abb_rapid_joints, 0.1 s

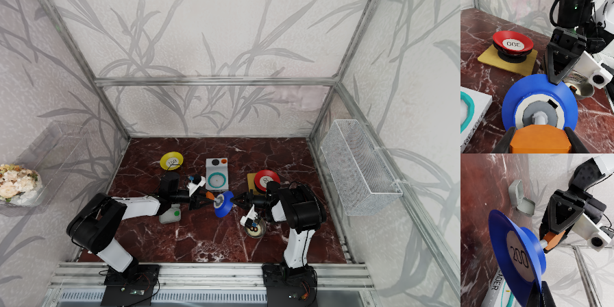R joints 12 109 25 67 -73 -105, 274 -88 102, 10 99 -8, 3 8 100, 3. L joints -27 97 38 28 53 8, 279 15 113, 10 -94 -32, -93 -20 30, 44. Camera -107 -85 905, 63 1 -78, 1 -100 -1
T_ROB_R: MoveAbsJ [11.8,108.6,25.0,66.6,-73.1,-104.6], vmax, fine, tool0;
T_ROB_R: g_MoveTo 3.3;
T_ROB_L: MoveAbsJ [-26.8,97.2,38.1,28.0,53.1,7.6], vmax, fine, tool0;
T_ROB_L: g_MoveTo 43.7;

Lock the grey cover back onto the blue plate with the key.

T_ROB_R: MoveAbsJ [11.8,108.6,25.0,66.7,-73.1,-104.6], vmax, fine, tool0;
T_ROB_R: g_MoveTo 0.0;
T_ROB_L: MoveAbsJ [-25.3,100.8,42.5,22.9,61.1,25.4], vmax, fine, tool0;
T_ROB_L: g_MoveTo 0.0;
